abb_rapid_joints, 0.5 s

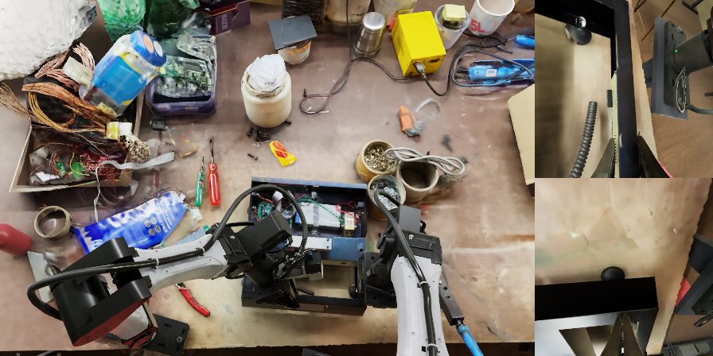R joints 2 83 53 -70 -7 81, 192 -200 78, -15 12 -98, -97 -21 12, 0. L joints -44 91 41 -17 44 15, 137 -66 58, -28 -70 -66, -85 -15 51, 18. Camera 19 -42 1019, 35 10 -93, 27 -96 0
T_ROB_R: MoveAbsJ [2.3,82.6,53.3,-69.6,-7.1,80.7], vmax, fine, tool0;
T_ROB_R: g_MoveTo 0.0;
T_ROB_L: MoveAbsJ [-44.1,90.8,40.6,-16.7,44.2,15.3], vmax, fine, tool0;
T_ROB_L: g_MoveTo 17.7;

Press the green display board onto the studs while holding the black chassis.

T_ROB_R: MoveAbsJ [2.0,83.8,52.2,-67.5,-6.7,80.3], vmax, fine, tool0;
T_ROB_L: MoveAbsJ [-44.3,90.7,40.9,-16.8,43.7,13.5], vmax, fine, tool0;
T_ROB_L: g_MoveTo 39.9;
